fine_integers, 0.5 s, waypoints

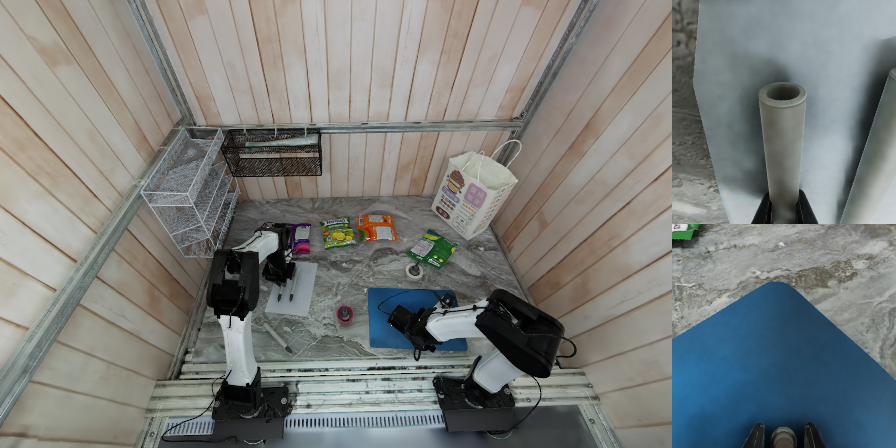R 218 -267 17, 55 -56 -62, -71 -71 2, 24. L 362 254 16, -11 1 -99, -17 -99 1, 13. Camera -117 61 905, 64 -1 -76, -3 -100 -2
21799,-26690,1691,23651,-9674,11323,2390,36168,25402,1646,-31222,2603,1725,1268

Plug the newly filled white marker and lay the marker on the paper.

21787,-26798,1684,23598,-9743,11295,1708,36166,25402,1647,-31221,2603,1727,0
